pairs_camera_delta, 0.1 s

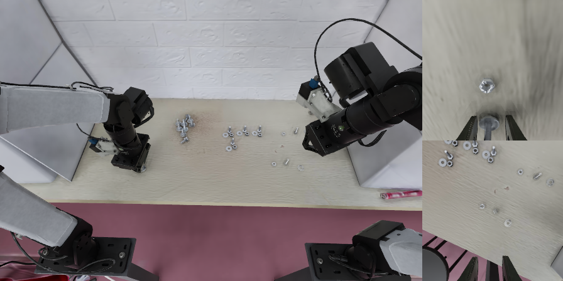R 228 5 498, -14 29 95, 91 -35 24, 26. L -207 72 638, 0 59 81, 19 -79 58, 29. Camera 569, -1 -60 -80

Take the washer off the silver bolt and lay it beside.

R: position x=+0 y=+0 z=+0 grip=+1 | L: position x=+4 y=+4 z=+0 rotation rx=-0.3 ry=+0.6 rz=-1.0 grip=+1
